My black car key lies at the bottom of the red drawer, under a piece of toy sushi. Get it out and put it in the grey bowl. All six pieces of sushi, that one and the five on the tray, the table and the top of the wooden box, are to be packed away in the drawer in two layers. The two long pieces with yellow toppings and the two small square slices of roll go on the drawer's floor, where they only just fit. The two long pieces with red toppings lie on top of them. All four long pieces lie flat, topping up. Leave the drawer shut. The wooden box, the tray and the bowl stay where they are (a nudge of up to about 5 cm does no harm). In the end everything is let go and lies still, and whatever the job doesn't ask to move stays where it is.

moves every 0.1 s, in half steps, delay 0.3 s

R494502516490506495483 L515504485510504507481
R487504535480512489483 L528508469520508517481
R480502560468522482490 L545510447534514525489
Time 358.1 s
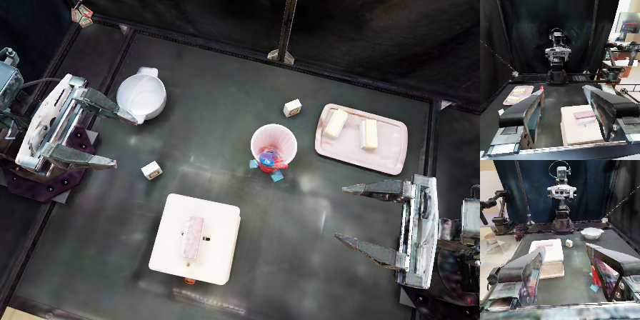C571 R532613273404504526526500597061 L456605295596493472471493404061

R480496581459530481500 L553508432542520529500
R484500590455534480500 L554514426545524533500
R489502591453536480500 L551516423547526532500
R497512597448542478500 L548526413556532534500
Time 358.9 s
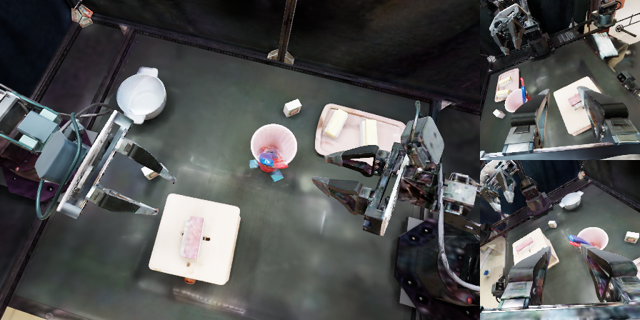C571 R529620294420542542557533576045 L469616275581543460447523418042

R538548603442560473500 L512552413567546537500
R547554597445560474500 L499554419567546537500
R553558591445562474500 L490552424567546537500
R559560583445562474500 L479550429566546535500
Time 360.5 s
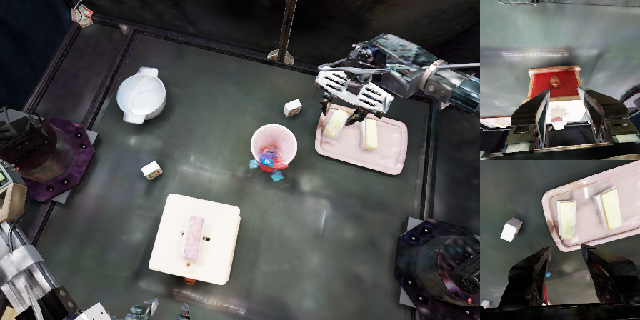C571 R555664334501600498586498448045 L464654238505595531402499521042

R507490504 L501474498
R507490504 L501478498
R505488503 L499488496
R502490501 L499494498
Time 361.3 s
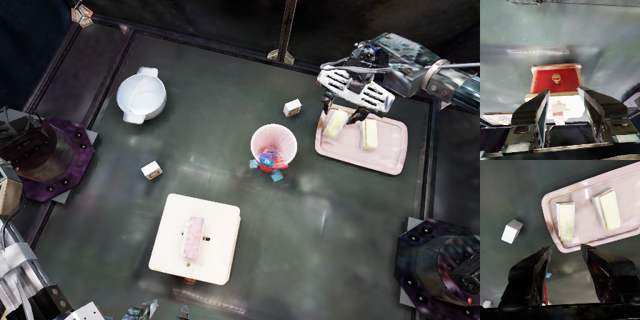C571 R556663335501600499585499447045 L464651237507595529402501521042

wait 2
R509516508 L505516509
R517530514 L511528518502498499500
R519544515 L516552535506498500500
R518556513 L523570552509496502500
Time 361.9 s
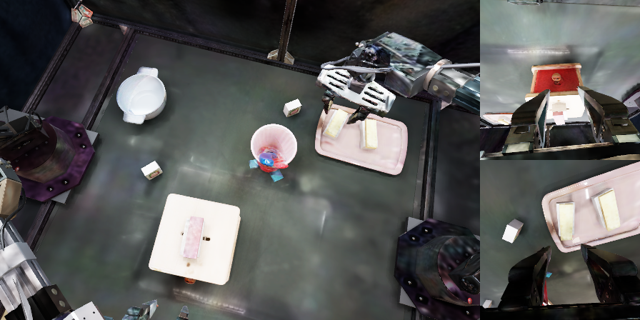C571 R556663335500600500585499447045 L464651237508595529402501522042

R512556507 L524574555509496502500
R507554504 L521570552507496502500
R502550501 L514560540507496502500
R501548498 L507552531505498503500
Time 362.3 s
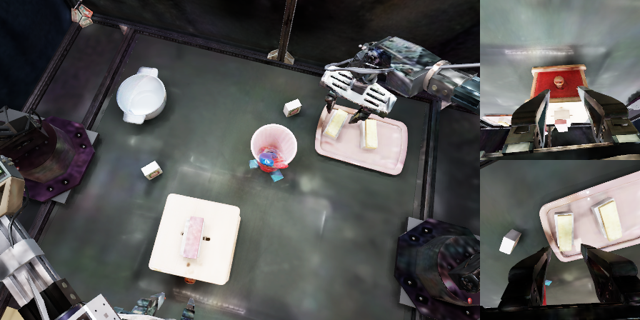C571 R559668338500600501584501446045 L467658241509595530403502522042

R501534498 L501550527506498505500
R501522496 L501552527506496505500
R501516496 L501542525506496505500
R501514496 L500536521506496505500
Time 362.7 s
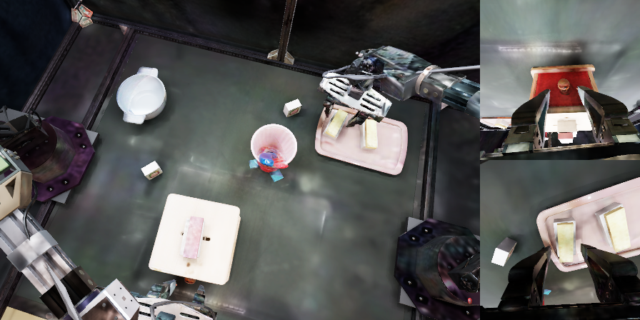C571 R559675338500600501584501446045 L469665245510594531402503522042

R499514498 L497530518506496505500
R501514496 L497528518506496505500
R499510498 L497528518506496505500
L497526518506496505500
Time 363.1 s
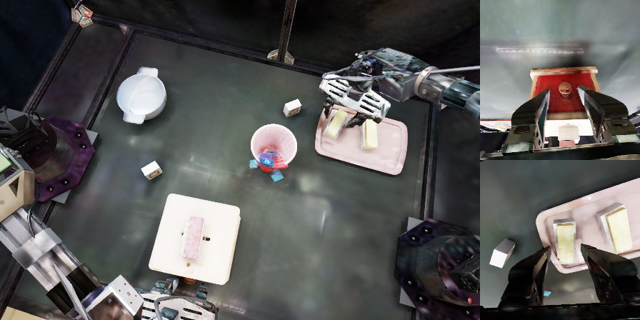C571 R559676338500600501584500446045 L470667246510595531403504522042

L498518513505498503500
L498512509
L499506502
hold
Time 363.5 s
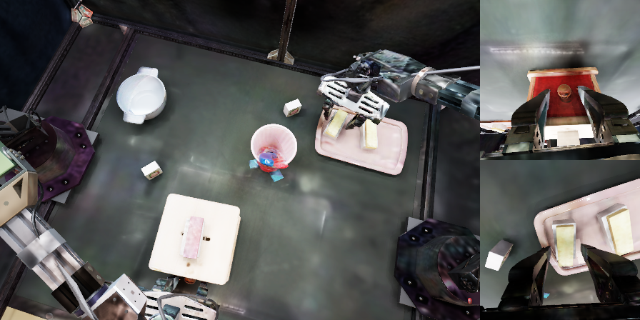C571 R560677338501600500585499447045 L470669248509594532402502521042

hold
hold
hold
hold
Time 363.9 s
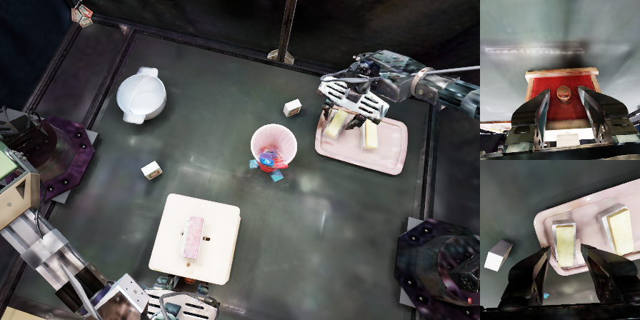C571 R560677338501600499585499447045 L470670248508594534402501521042

R500498500501502502468 L500500500500500500467
R500498500501502502468 L500500500500500500467
R500498500500502500481 L500500500500500500480
R502498499500500500490 L500500500500500500490
R502498499500500500490 L500500500500500500490
R500498500500502500490 L500500500500500500490
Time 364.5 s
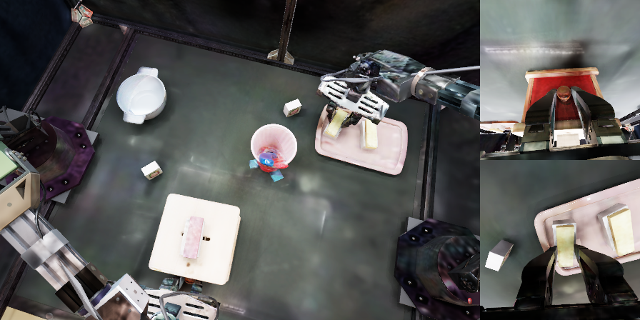C571 R559677338500600500585500447024 L470670248508594534402501521020

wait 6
R501478502 L496500480
R501458502 L490500457
R485430519502492501490 L485500427
R467412539503484503490 L478500402
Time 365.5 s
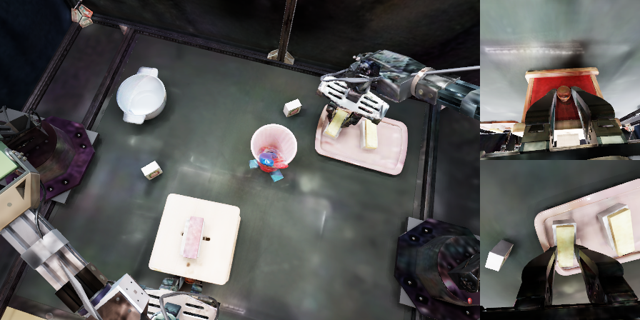C571 R560677338501600499585499447024 L470670248508594534402501521020

R435422569503464503490 L473500393
R409444587502450501490 L474500397
R379468577502440501490 L477498415
R358478556502436501490 L480500433
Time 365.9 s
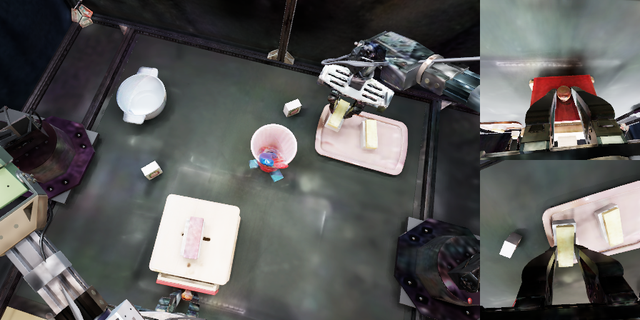C571 R557667341501600498587499451024 L468670239508593535402501519020

R343486527502436501490 L485498448
R339492505501438502490 L485498454
R343502475502436501490 L488498466
R350508456502434501490 L489498476
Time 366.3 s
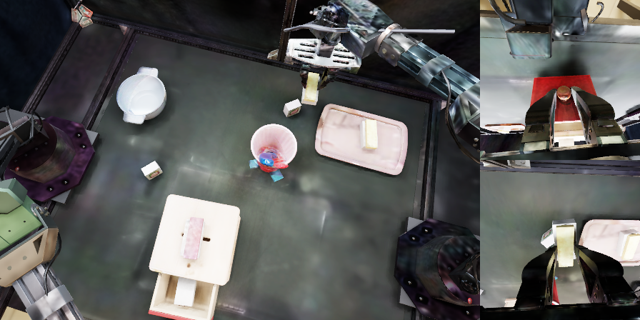C571 R538661355500600499599500483024 L466671227508593535402501520020

R366516426502436501490 L491496482
R381520405502440501490 L491496484
R410536418503454503490 L491496484
R435550440503466503490 L491496484
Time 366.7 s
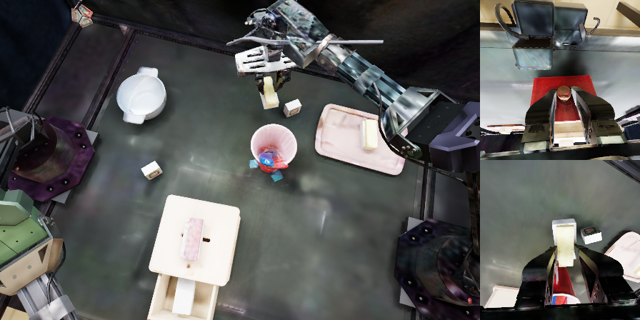C571 R514663351501600498598500521024 L465671224508593535402501520020

R467556466501480502490 L492496486
R488552487501490502490 L493498490
R494540495 L494498493
R494532495 L495498497
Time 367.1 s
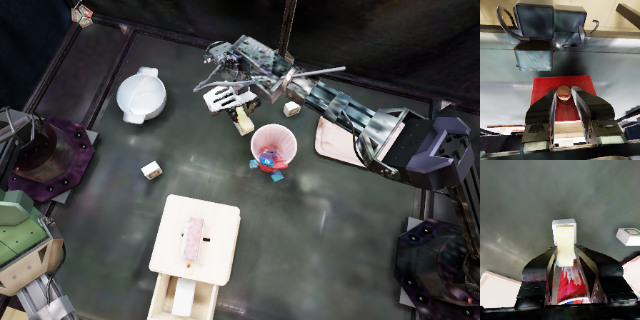C571 R499670338500600499589500545024 L465671223508594534402501520020

R494520495
R495508497
R494502495
R494502495
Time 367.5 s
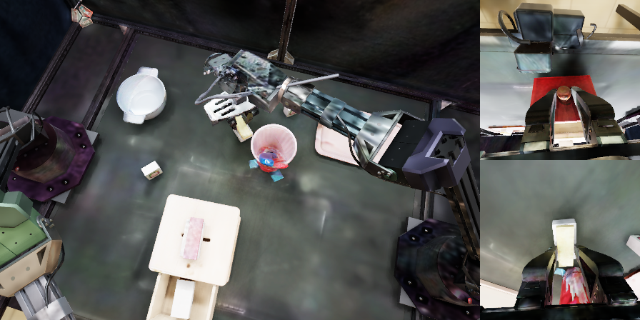C571 R499677338500600499589500546024 L464670222508594534402501520020

R494502495
R494502495
R498502499
hold
R497498497
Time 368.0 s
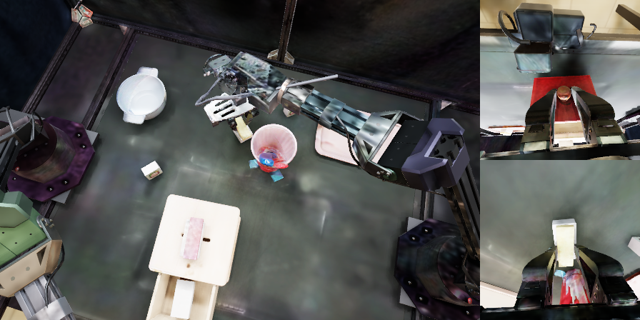C571 R499678338500600499588501547024 L464670222508594534402501520020

hold
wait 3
R499500498500500500514 L502498501500500500514
R498498499500500500513 L502498501500500500514
R498500499500500500509 L502498501500500500510
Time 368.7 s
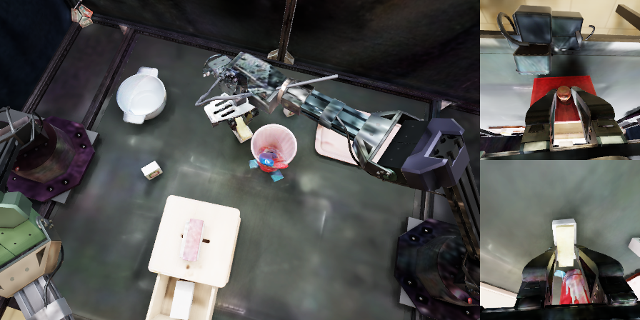C571 R498678338500600499588501547024 L464671222508594534402501521020

L508498506
L510498507
L510498507
L508496506
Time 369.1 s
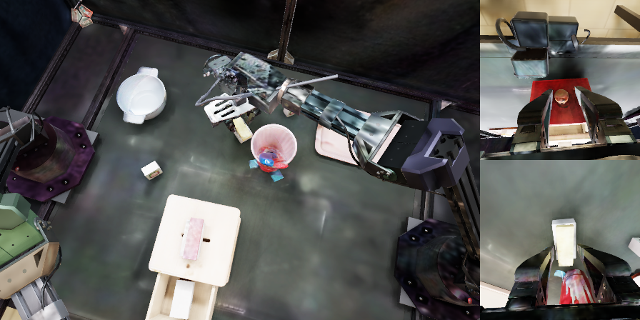C571 R499678338500600499588501547036 L462671221508594533402501522032

L508498506
L507498504
R501478502 L505480503494498502500
R501456502 L502462501488498501500
R505420503502502499500 L500428500476500505516
R507390504502504501500 L500406500467500508516
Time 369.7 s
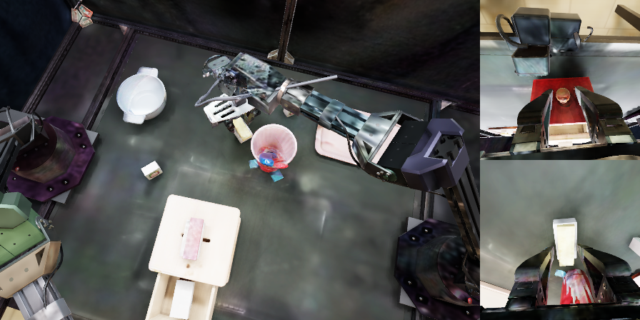C571 R498678338500600499588501548036 L463671222508594534402501521032

R534366503503514503508 L505400524457502510509
R561352501504524505508 L511404551451502512500
R604388501506532505505 L517436574453500510500
R642434501503534503500 L522464589457496508500
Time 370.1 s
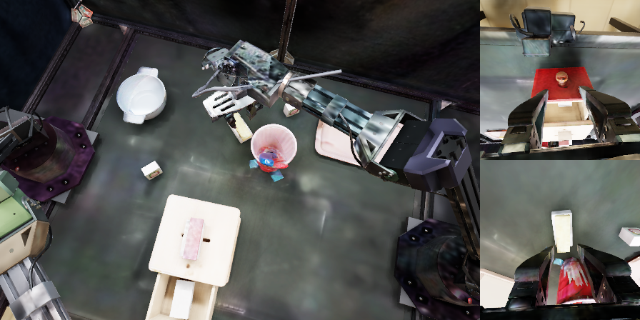C571 R500668337502600497588499547037 L464659223504598520402500521047

R661470503502536501500 L514494569466496506500
R665486500501536502500 L505512546474496505500
R663496496500536500500 L497516518487500504500
R660500493500534500500 L494510500494502502500
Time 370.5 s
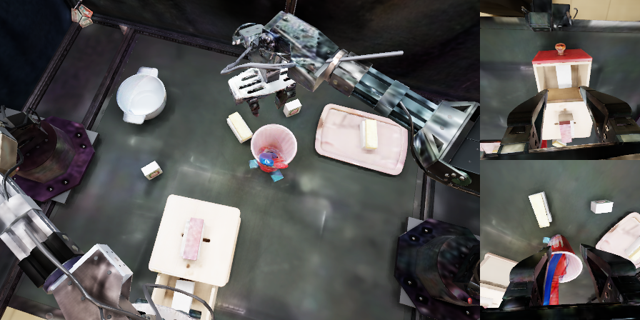C571 R517651335500600499595500532043 L468648237500600494402501521048

R660506491500534500500 L491508492
R662510491500536500500 L493504492
R657516490500534500500 L493506492
R655520488500532500500 L493504492
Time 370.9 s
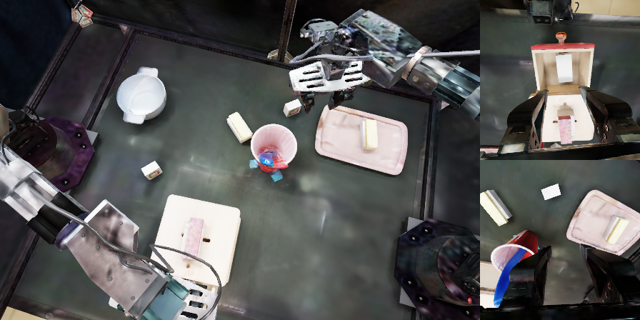C571 R544650334500600499599500513043 L469649242499599486402502520048

R624530489500526500500 L496504493
R595538491500520500500 L496504495
R554548493498510499500 L497504497
R529552494 L497504497
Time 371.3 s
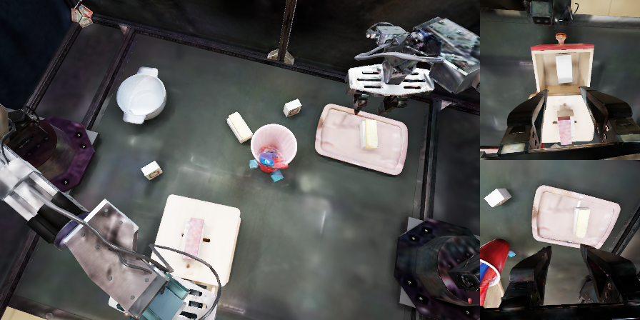C571 R570652332499600500600501493043 L468649242499599485402502520048

R515538496 L498504499
R512528497 L499504496
R513520494 L499504498
R513518494
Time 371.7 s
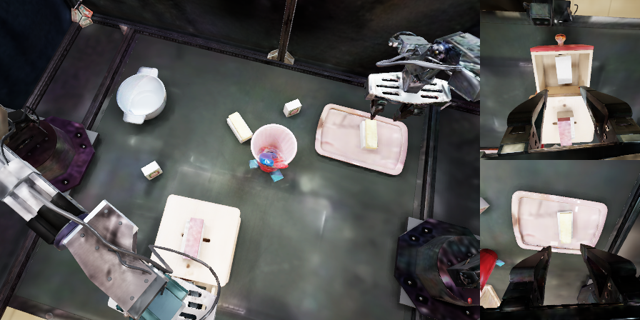C571 R578658332499600501599501488043 L468649241499599485402502520048

R512516497
R512516497
R508512498
R504506499
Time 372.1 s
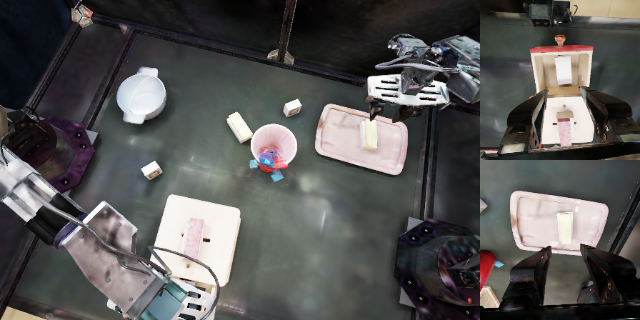C571 R578659331499600501599501488043 L468649241499599485402502520048

R502504499
hold
hold
hold
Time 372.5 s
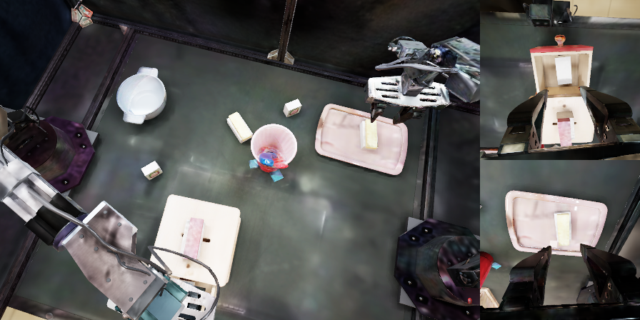C571 R579661331500600499599500487043 L468649241499599485402502520048

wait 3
R499516498 L495518497507500504500
R499534498 L493538496515502508500
R499552498 L491558492522504510500
R500562500 L493566490526504509500
R500556500 L500558492516502504500
R500546500 L502546493508500500500
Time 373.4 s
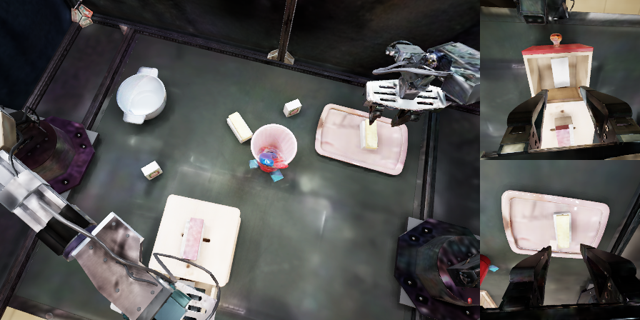C571 R580665331500600499599500487043 L466655241494599492402496521048

R500536500 L508520498
R498532501 L506508500
R500520500 L502500501
R500508500
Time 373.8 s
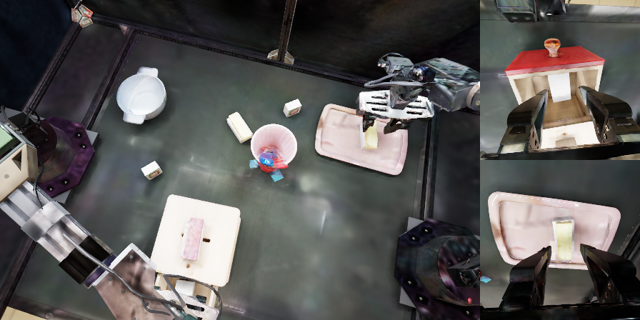C571 R580674331500600499599500487043 L465665239490600501403490523048

L502496501
L502496501
L502496501
hold
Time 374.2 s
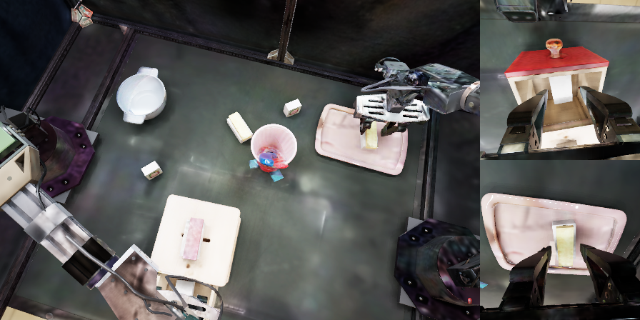C571 R580677331500600499599500487043 L466666239490600501403490522048

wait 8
R500500500500500500470
R500500500502498499470
R500500500500500500481
R499500498500500500490
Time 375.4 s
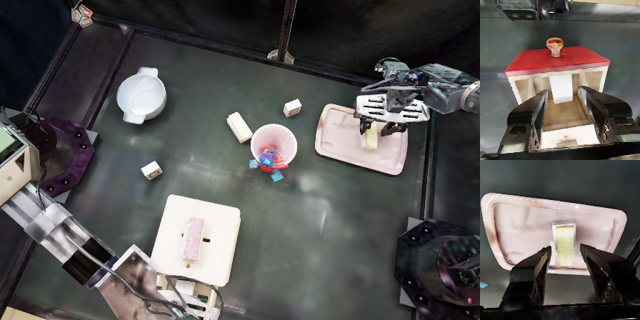C571 R580677331500600499599500487038 L466666239491600502403491522048

R499500498500500500490
R499500498500498500490
R500500500
hold
R500478500
R498454501
R474426510502496499490
R445404524504492501490
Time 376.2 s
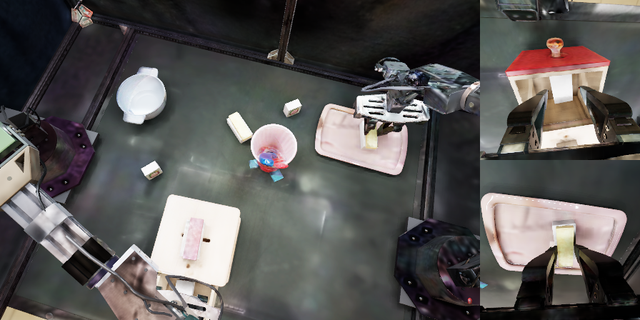C571 R580677331500600499599500487024 L466666239491600502403491522048

R395414539505486503490
R359432545505480503490
R340460551502476501490
R335476550502476501490
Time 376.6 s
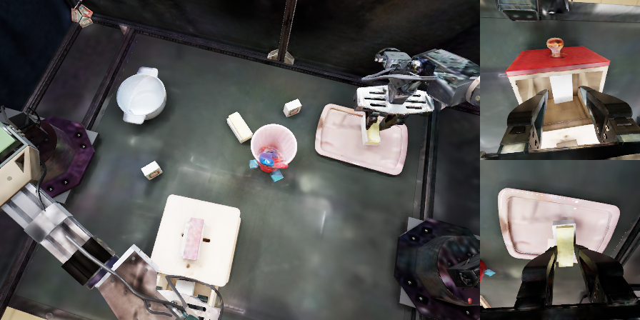C571 R575667332500600497600499490024 L466666239491600501403491522048

R335486550502478501490
R333490550503478503490
R335502548503478503490
R339512547505478503490
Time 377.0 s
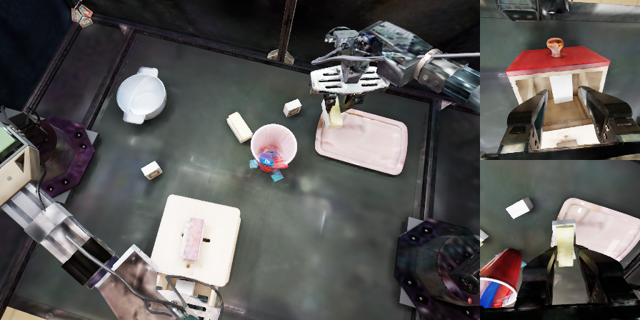C571 R550662340501600497600499505024 L466666239491600501403491522048

R365530537505482503490
R389542528503484503490
R434542517503490503490
R465536510503496503490
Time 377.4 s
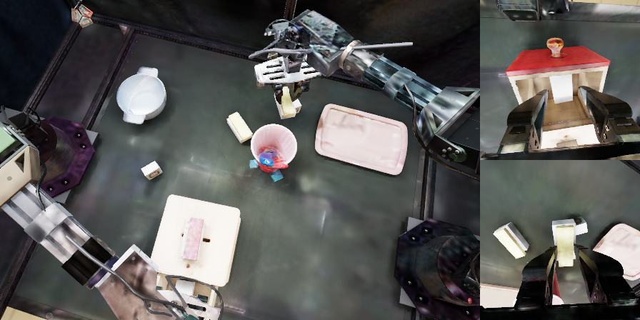C571 R523666348501600497598499518024 L466666239491600501403491522048

R481522507506500505490
R485514504506500505490
R490504501
R490496501
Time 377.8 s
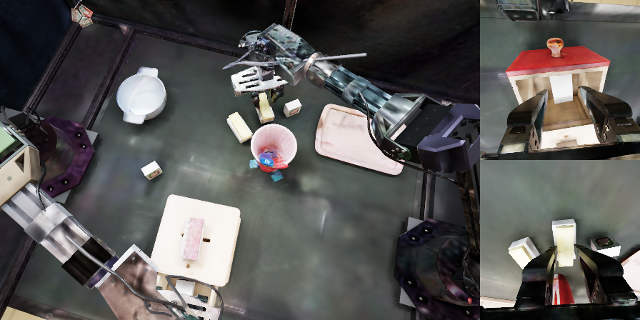C571 R514676351502600497597499523024 L466666239491600501403491522048

R489498499
R489498499
R489498499
R492498500
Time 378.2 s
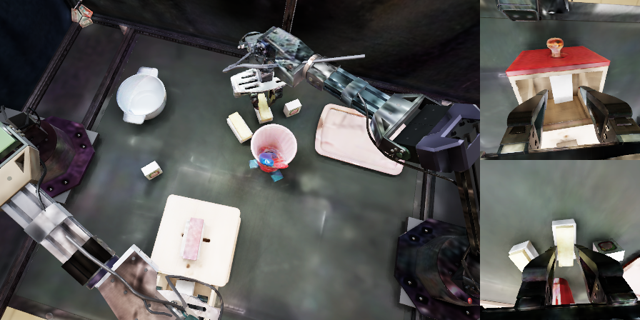C571 R513678351501600498597500523024 L466666239491600501403491522048

R491498498
R489498499
R489498499
R489498499
R492498500
R492498500
R490496501
R489498499
R489496499
R490496501
R492498500
R491498498502500501514
R492498500502500501513
R491496498502500501509
R491490496
R493490496
R496490499
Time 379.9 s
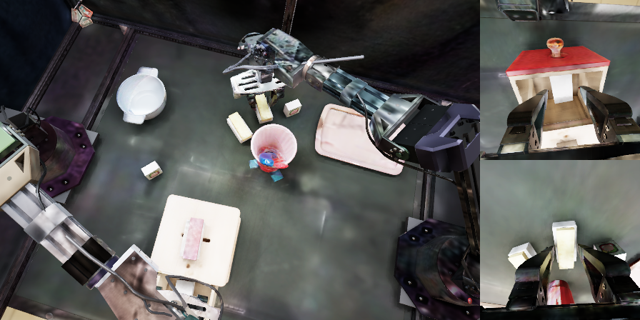C571 R513679352500600499597500523035 L466666239491600501403491522048

R496490501
R496470501
R496448501
R513414502502496501500
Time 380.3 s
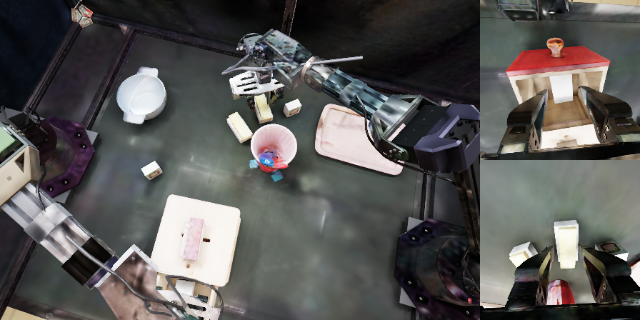C571 R513679351501600499597500523036 L466666239491600501403491522048

R529388506503492503500
R569402509504482505517
R608432512504474505517
R610464514503480503510
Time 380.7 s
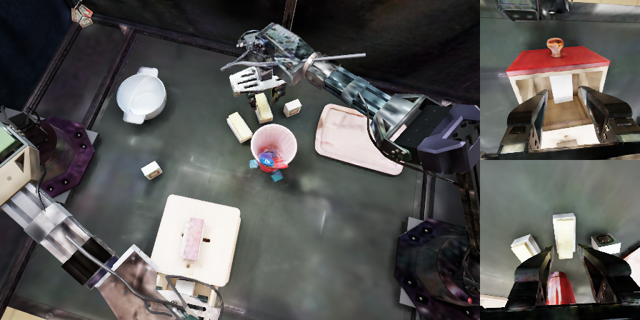C571 R514672350502600497597498525036 L466666239491600501403491522048

R592480515502488501500
R550488506
R521492502
R511494503
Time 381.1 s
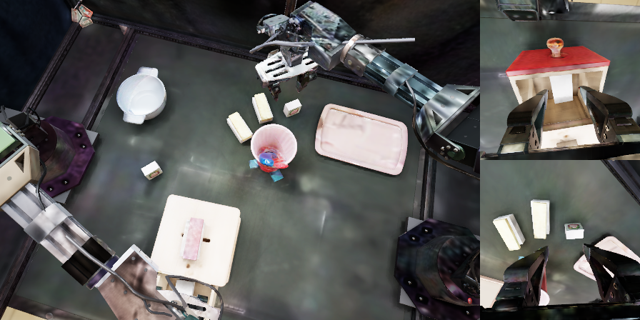C571 R528662351501600498593500538053 L466666239491600501403491522048

R509494504
R507492504
R507494504
R507496504
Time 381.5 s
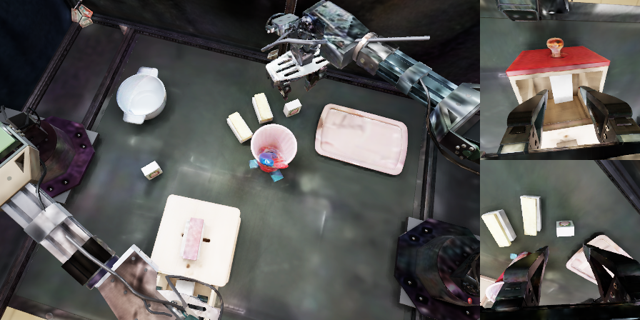C571 R531662351501600499592500540053 L466666239491600501403491522048

R506498505
hold
hold
hold
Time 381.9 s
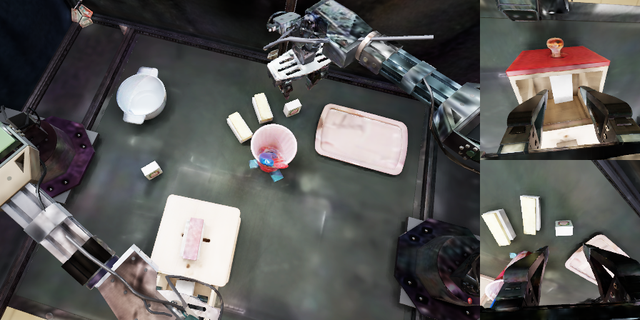C571 R532661351500600499592500540053 L466666239491600501403491522048

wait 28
R500518500
R498534501
R499552502
R500566500
R500568500
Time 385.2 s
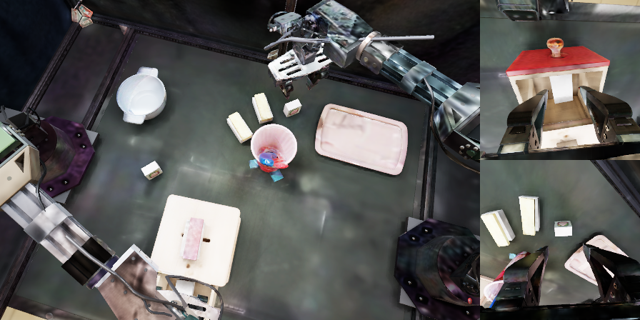C571 R532662351500600499592500540053 L466666239491600501403491522048

R502562499
R501556498
R503554497
R504540499
